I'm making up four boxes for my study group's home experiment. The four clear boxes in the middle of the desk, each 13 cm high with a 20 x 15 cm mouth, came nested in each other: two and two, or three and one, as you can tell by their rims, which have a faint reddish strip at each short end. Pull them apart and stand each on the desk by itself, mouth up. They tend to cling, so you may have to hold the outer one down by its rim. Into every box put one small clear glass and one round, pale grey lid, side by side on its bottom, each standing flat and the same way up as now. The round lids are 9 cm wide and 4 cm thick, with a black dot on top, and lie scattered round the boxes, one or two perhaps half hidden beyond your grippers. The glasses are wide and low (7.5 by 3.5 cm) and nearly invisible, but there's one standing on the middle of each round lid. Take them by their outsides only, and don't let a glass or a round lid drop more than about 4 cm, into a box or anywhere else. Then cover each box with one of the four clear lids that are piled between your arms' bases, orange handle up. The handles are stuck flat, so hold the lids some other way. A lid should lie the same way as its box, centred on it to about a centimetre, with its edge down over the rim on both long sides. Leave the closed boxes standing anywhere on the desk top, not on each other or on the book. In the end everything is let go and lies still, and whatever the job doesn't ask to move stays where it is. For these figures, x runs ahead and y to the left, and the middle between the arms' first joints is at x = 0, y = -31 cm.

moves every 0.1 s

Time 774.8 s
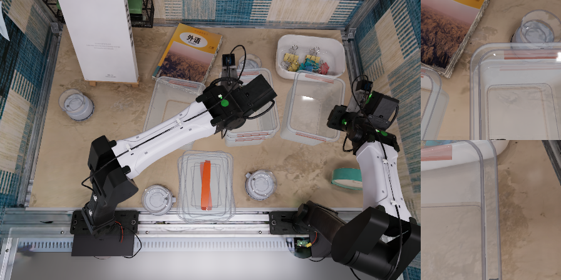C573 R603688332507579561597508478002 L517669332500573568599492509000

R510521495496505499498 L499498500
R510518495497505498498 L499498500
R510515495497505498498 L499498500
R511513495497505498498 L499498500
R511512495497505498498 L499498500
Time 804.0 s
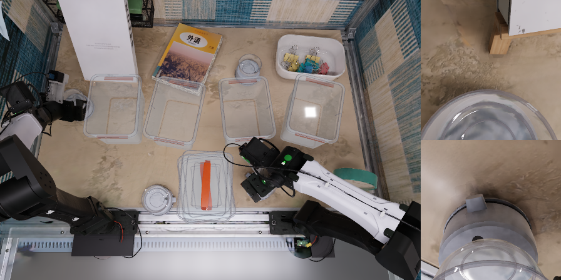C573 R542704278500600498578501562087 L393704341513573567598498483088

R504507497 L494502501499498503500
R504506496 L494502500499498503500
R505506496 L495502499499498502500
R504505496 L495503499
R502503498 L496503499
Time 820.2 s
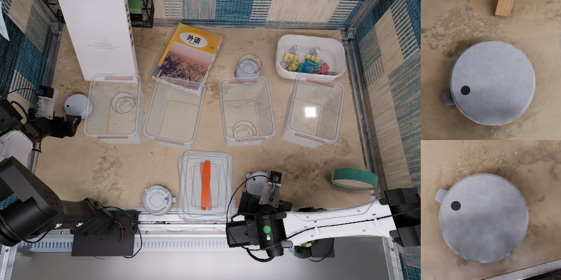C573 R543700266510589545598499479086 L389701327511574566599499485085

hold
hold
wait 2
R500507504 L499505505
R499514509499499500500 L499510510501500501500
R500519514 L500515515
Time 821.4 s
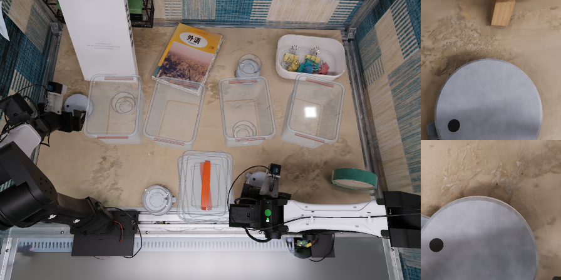C573 R546710273511589544597499478086 L391707334512573567599499483085

R495506511501496501500 L497513510
R496505510500497501500 L496511510
R497504510 L496510510
R498505510 L496511510
R498504508 L496509509
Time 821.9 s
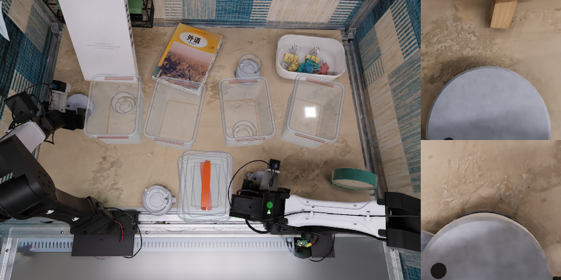C573 R547712277511589544598499478086 L392710336512573567599499483085

R497502505 L495508510
R497500504 L495508511
R497499503 L496508513
R498499502 L496507512
R498500502 L495504510
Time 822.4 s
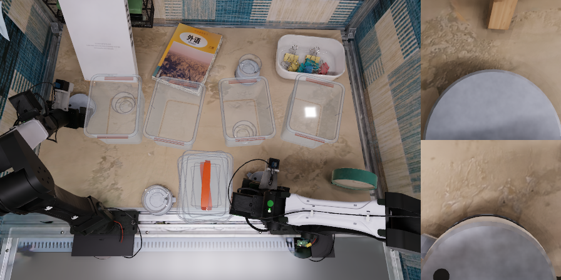C573 R546712277510589544598499480086 L393712338512574567599499483085

R498500502 L494503508
R498500502 L493503507
L493503507
L494503507
L495502505
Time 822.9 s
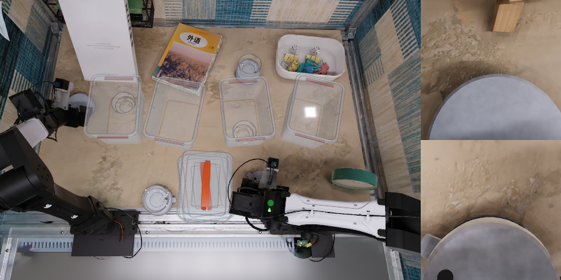C573 R546712277509589544598500481086 L392713339511574567599499484085

L497501503
L498500502
hold
hold
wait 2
R500500500500500500495 L500500499499500500495
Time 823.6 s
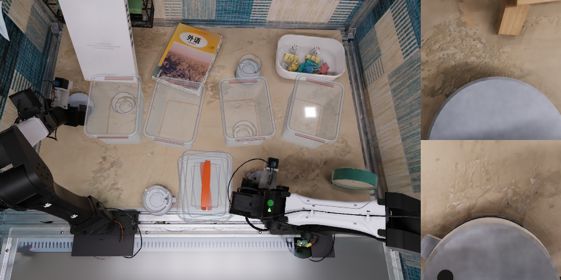C573 R546712278509589544598500481085 L391713340510573567599500485084

R500500500500501500495 L500501499499500500495
R500500500500500500490 L500500499499500500490
R500500500500500500490 L501500499499501499495
R500500500500500500495 L501501499499501499495
R500500500500500500495 L501501499500501499495
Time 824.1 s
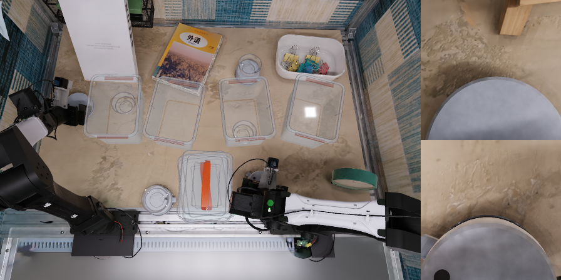C573 R546712278509589544598500481081 L391713340510574567599500485083

R500500500500500500495 L502501499500500499505
R500500500500500500505 L502501499
R502493500500501499500 L503494498
R503487499501501498500 L502488497
R503473500 L501472498501500500500
R503461501502500498500 L500458498502499501500
R510449509503499499500 L494445499505494508500
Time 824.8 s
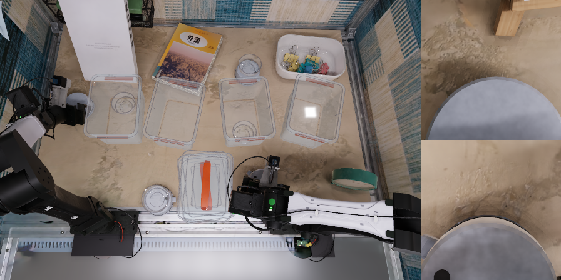C573 R545705278509589545598500480081 L391708340510575566599500485083

R519443516503499498500 L489440499508490515500
R531443525503499496500 L491440495507487518500
R537445531503498494500 L495442493505485519500
R537451533502495493500 L507442490502487513500
R534453534502493493500 L515439490500489509500
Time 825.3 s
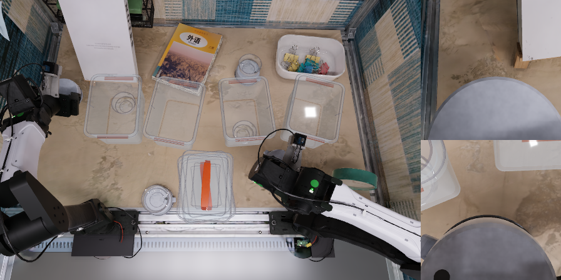C573 R556684290511587548596503472081 L393685339490569572598519496083

R525463532501491494500 L521444492500491504500
R517471529500490496500 L524451493500493502500
R510478527500489499500 L526463491499494499500
R501484520501489501500 L517477491498494499500
R499483526503490503500 L520482492499495498500
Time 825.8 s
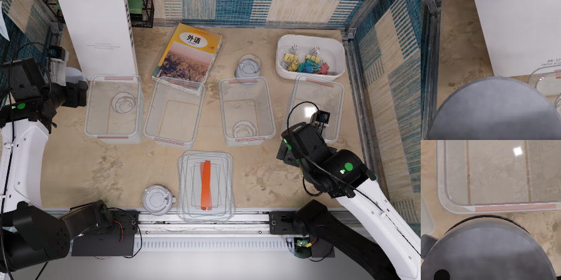C573 R568676300518586547596495473081 L404671339488570570598520497083

R501483532503492504500 L527483493501496498500
R506481541504494505500 L535480495502497498500
R499482534505493505500 L526478497504497499500
R498483535506492505500 L523480498505496498500
R500483538507492505500 L524484498505495498500
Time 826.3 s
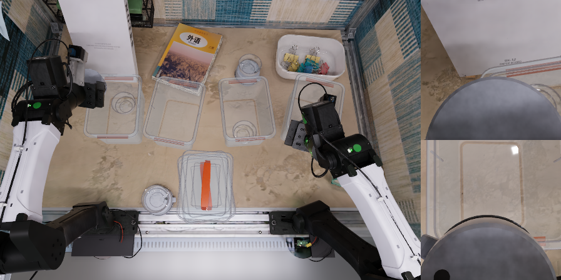C573 R574674309518588545596493473081 L418669337492573568598517494083

R506481545508494505500 L533486498504496497500
R502482539508494505500 L526486499505497498500
R500482540509493505500 L524486499505496498500
R502481542509494505500 L524486500505495498500
R507480548509495505500 L533486500505496497500
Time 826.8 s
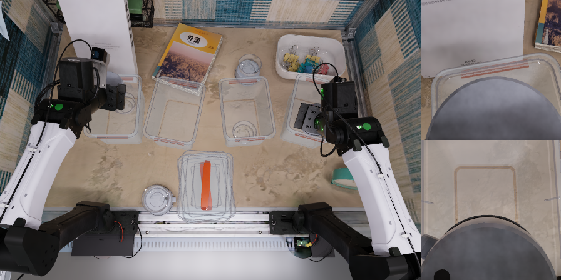C573 R581673321518588544596494472081 L434670335497574567599513490083

R504481541509495504500 L526486502505496497500
R503482540509495504500 L523487503504495497500
R504482541509495503500 L525490504503495497500
R508482547509496504500 L533492503503496497500
R505483541510496503500 L526493503503496497500
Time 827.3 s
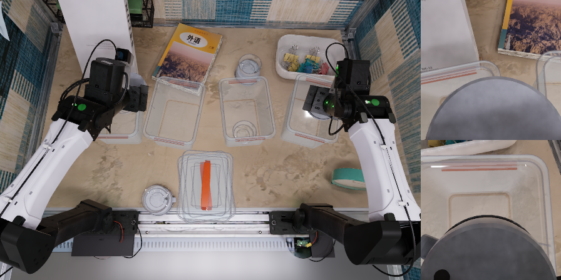C573 R588672333518588545596495471081 L450669334503575567599509486083

R501489533509496503500 L524493503503495497500
R498494527509496503500 L525491504503495497500
R499499527508496503500 L533491505504496497500
R498497524508496503500 L527491504504497497500
R496494519508497503500 L525493504504496497500
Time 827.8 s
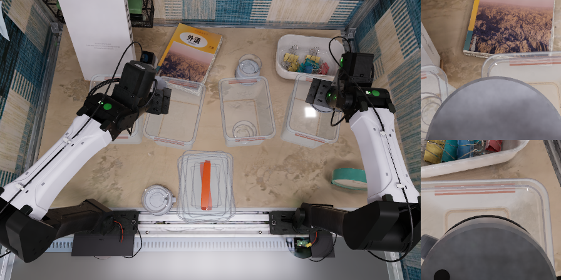C573 R591674339518587546596495471081 L464670333507576565599505484083

R493492515507496503500 L524493506504496497500
R493492513507497503500 L526492507504496497500
R493493512506497503500 L526492506504497497500
R493493511506497503500 L515492506504496497500
R495494509505497503500 L509494506504495498500
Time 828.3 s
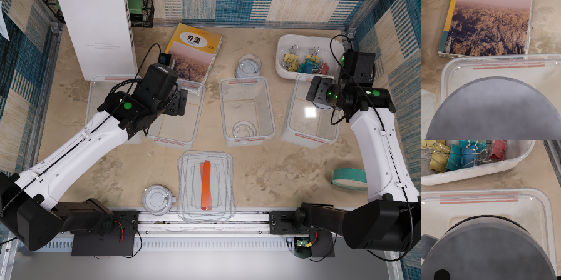C573 R590673341516585549596498472081 L474672333510576564598502483083

R496495506504498502500 L506497506505496498500
R498497504 L507498507505496499500
R499498501 L507498507505497499500
L505499507504497499500
L504499507504497499500
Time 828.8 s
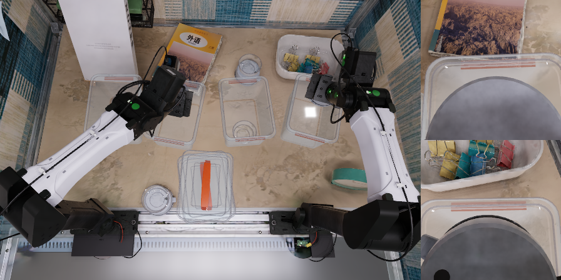C573 R589672342514584552597500474081 L478674333510577563599501483083

L503499506505497499500
L504500506505497499500
L502499505504497500500
L499501505504497500500
L497500505503497501500
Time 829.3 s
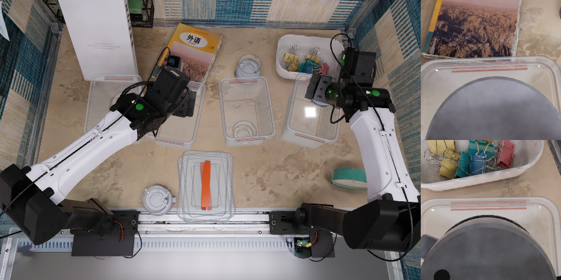C573 R589673342514584552597500474081 L480674333512576564598499482083

L496499505504497501500
L496499504503497501500
L496499504503497501500
L496499503503497501500
L497500502502498501500
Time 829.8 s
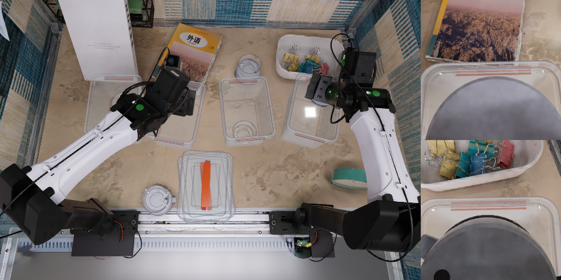C573 R589672342514584552597500474081 L479674334510575566599501484083

L498500501
hold
hold
hold
hold
R500509501 L501508500500500499500
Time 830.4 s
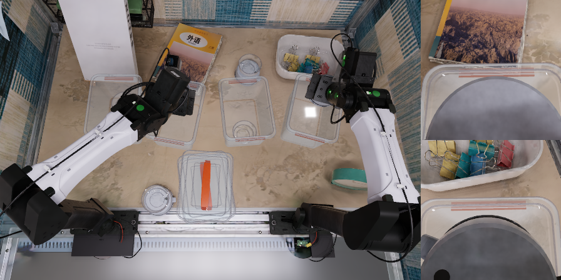C573 R589672342514584552597500474081 L479674334509574567599501485083

R501517503 L502516502
R502529506501500500500 L502529504501500499500
R502536512 L504537507
R501526513504500500500 L504529508
R501526516505500500500 L504528509
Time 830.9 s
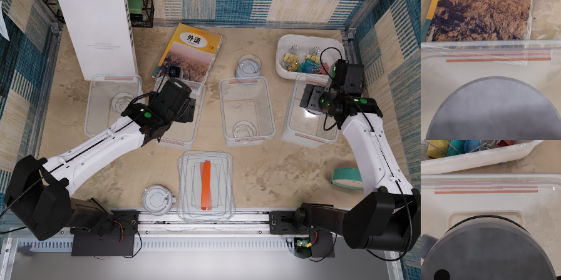C573 R589684341514586550597499474081 L479687334508575565599502485083

R501529516505500500500 L505526509503501497500
R501537514504500500500 L504532508503501497500
R501541512 L503536506
R501527512 L503524506
R501519513504500500500 L504517507
